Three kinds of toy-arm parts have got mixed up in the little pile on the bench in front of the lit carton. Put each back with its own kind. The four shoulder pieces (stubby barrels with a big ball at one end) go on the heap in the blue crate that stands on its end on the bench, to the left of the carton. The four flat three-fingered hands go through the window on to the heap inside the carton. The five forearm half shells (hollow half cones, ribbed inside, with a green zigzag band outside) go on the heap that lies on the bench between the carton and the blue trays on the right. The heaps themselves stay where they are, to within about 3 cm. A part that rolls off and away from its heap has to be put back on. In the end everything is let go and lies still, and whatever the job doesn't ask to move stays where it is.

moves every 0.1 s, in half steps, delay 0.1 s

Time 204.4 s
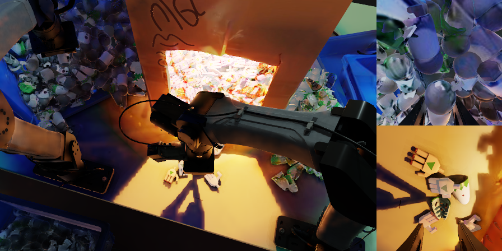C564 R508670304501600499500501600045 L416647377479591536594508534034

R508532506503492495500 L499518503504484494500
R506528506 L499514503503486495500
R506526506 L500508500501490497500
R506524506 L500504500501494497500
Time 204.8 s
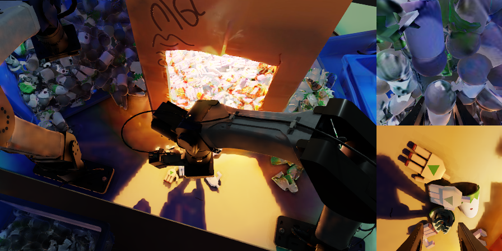C564 R508676304502600499495501600045 L415650377479591536591505540034

R506522504
R506520506
R506514506
R506508504
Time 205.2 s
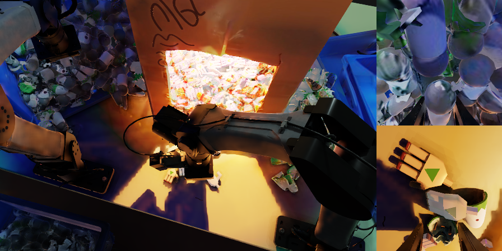C564 R508680304502600499495501600045 L415651377479591536591505542034

R503502503502500499500
R501502502500502500500
R501502502500502500495 L502500499500500500516
R501502504500502500495 L502500499500500500516
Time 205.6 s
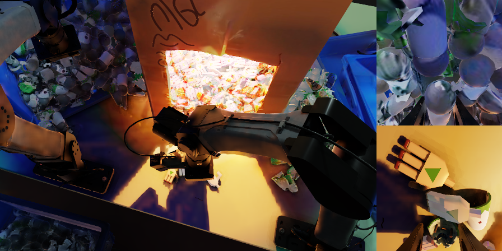C564 R508680303503600499494501600044 L415651377479591536590505542037

R503502501500500500491 L502500499500500500509
R503502501500500500491
R504500501500502500491
R504500499499502498491
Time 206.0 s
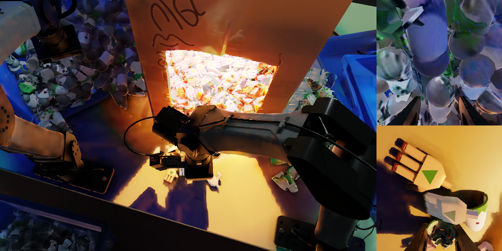C564 R508680304502600500494500600033 L415651377479591536590505543049

R506500498497500499491
R504500499497500499491
R504500499498500501495
R502500499500500500495
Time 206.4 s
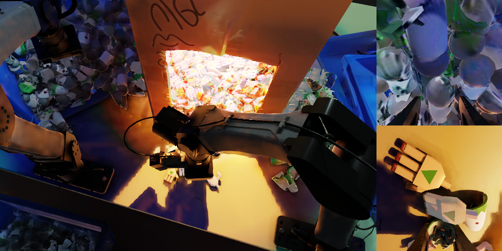C564 R508680304502600500494500600030 L415651377479591536590505543049

R497492511501502502495 L503470503509502501500
R493482523501504504506 L507440508515502501500
R487476530504504507500 L508426512519502500500
R482450534508504510500 L507422515517502501500
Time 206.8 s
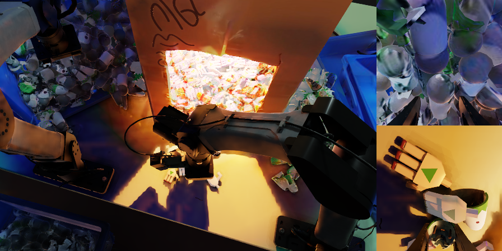C564 R508680304502600499495502600030 L416649376479591537590504542049

R475430534511502513500 L504426513515502499500
R471418533512500517500 L505438509511502501500
R469414534515500518500 L504444507511502501500
R473416526514500516500 L504452505506500500500
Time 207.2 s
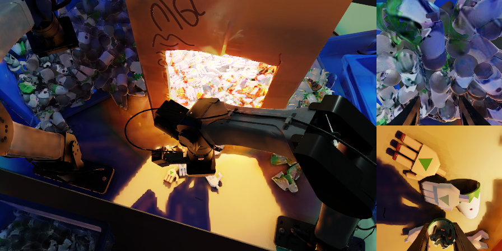C564 R509676305503600497496503600030 L416643376479590539591503542049

R477426520510498511500 L501460504504500501500
R482434515509498508500 L501464504504500501500
R478440516509498509500 L501470504503500501500
R478444516509498509500 L501470504502500499500
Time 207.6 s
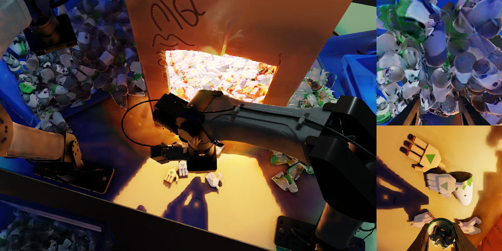C564 R510671305505600496496504600030 L416641375479590537591504542049

R480444515509498509500 L500470506502500499500
R479444513509498509500 L501474508502500499500
R479446513510498511500 L501478508500498500500
R475450515511498513500 L501480508
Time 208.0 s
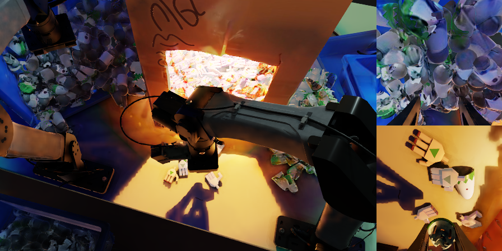C564 R511668304508600494496506600030 L416639374478591535590505542049

R473454515511498513500 L499480511
R474454517511498513500 L500480513
R474456517511498513500 L502480512
R474458517511498513500 L501486508
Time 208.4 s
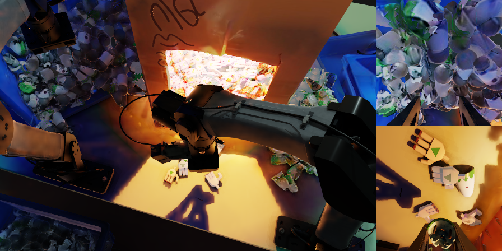C564 R511667304508600494496506600030 L416638374478591535590505543049

R474460517511498513500 L501492504
R479466513510498511500
R487478506506498506500
R494492502
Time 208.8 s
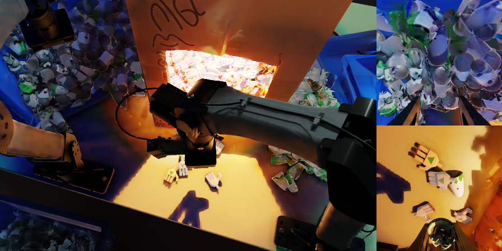C564 R508663306503600498496502600030 L416637375478591536590505543049

hold
hold
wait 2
R529496499504510501500 L515500474498506501507
R557492494505518503500 L531500447494512500507
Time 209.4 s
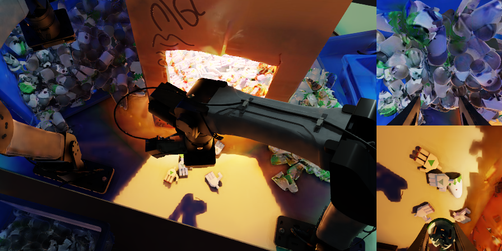C564 R508662306502600498495502600030 L417637375478591535590505543051

R587492488505526503500 L541498427493514498500
R570498494504524501500 L527502442496508499500
R573506497504528499500 L527510441494508500500
R580510494502530499500 L532516430489510499500
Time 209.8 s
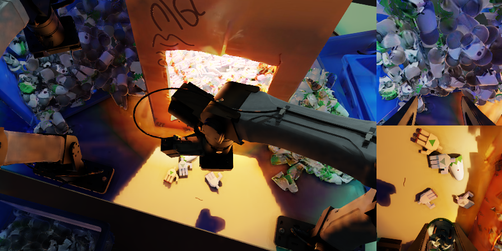C564 R516658304498600502502498600030 L423635367481592534593506536056

R598508490502536499500 L539516415489512499500
R570506496502528499500 L525510441496506499500
R570508494502528499500 L525512441493506498500
R580512492499530498500 L530518431489508499500
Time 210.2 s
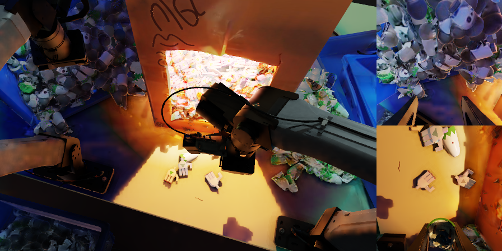C564 R527656303496600506514495599030 L429635357484594531596507528056

R595508489500536500500 L538518418489512499500
R571508491500528500500 L523514442495504497500
R574510488499526498500 L521514444495502497500
R582514487497530499500 L528516434491504499500
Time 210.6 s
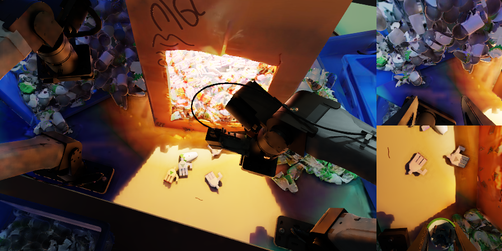C564 R538654303494599510527492596030 L435635347487595528598508520056

R598512484498534501500 L537518420489508499500
R570512487498524501500 L522516446493502498500
R567514486496522499500 L519516449493498498500
R576514487494524500500 L525518441491502499500
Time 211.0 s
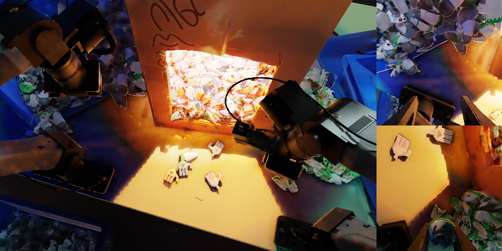C564 R550653302493599514542490590030 L441635337489596525599508511056

R590512485494528502500 L532516430491504499500
R585510490496528506500 L537516428491504497500
R582512492494526508500 L539516428489502497500
R571514491492522509500 L539516432488500496500
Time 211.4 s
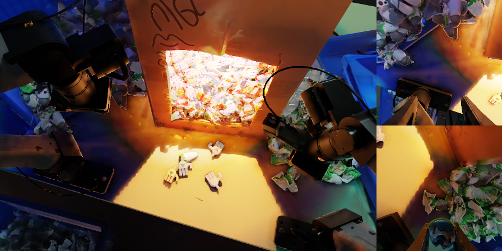C564 R564651303495598518558489580030 L448635327492597523600509500056

R560514497491520509500 L542514431486500496500
R552514506491520509500 L548512429486500496500
R551512514491522511500 L554510427484502495500
R532508515493514511500 L537508447486498496500
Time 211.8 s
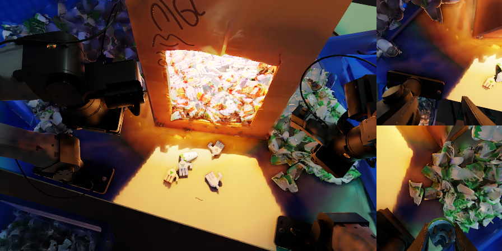C564 R576651304495598517571491570030 L456637317493598520599509491056

R525500530497516509500 L541510453485500494500
R524498547499520509500 L558510451485506494500
R532498559497528509500 L570512443482514496500
R522502541497522509500 L547510457484508497500
